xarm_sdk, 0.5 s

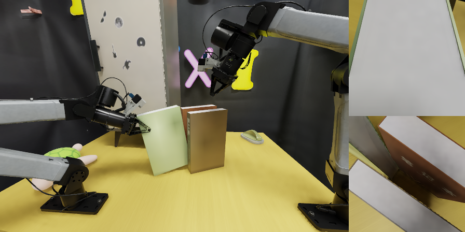R 203 -79 334, 31 45 -84, 83 -56 0, 0. L 163 181 210, 33 -84 -43, -92 -38 3, 39. Camera -307 12 384, 96 12 -26, 11 -99 -5
right.set_servo_cartesian([202.9, -79.3, 334.0, 180.0, -32.9, 55.8])
right.set_gripper_position(0)
left.set_servo_cartesian([162.7, 180.7, 210.3, 175.6, -64.6, -63.7])
left.set_gripper_position(356)

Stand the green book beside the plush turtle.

right.set_servo_cartesian([199.9, -89.0, 363.2, 179.8, -38.5, 57.1])
left.set_servo_cartesian([151.8, 202.6, 225.4, 177.8, -62.8, -67.3])
left.set_gripper_position(0)
